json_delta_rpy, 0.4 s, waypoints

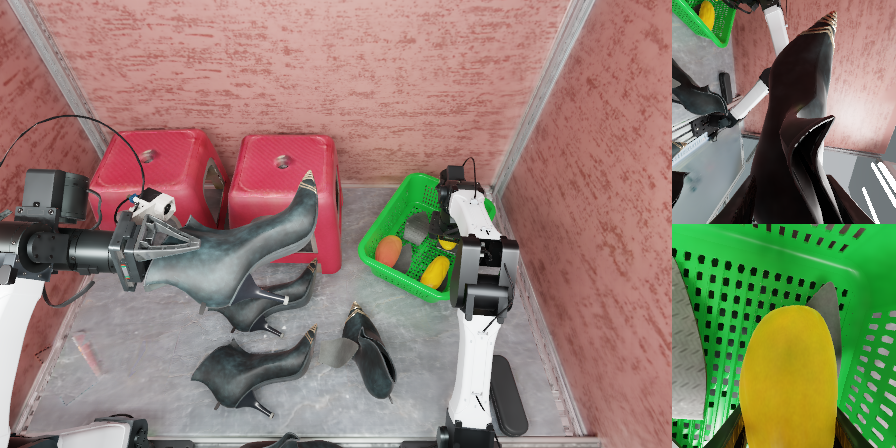R 515 -380 45, 22 -18 -96, -33 -94 10, 51. L 189 128 436, 7 -98 -19, 6 -18 98, 49. Camera -121 -69 891, 63 -1 -78, 0 -100 1

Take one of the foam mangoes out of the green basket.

{"right": {"position": {"x": -11.3, "y": -7.7, "z": 99.6}, "rotation": {"roll": 0.0, "pitch": -0.4, "yaw": 2.2}, "grip": 0.48}, "left": {"position": {"x": 0.2, "y": 0.0, "z": 0.1}, "rotation": {"roll": 0.0, "pitch": -0.1, "yaw": 0.0}, "grip": 0.06}}
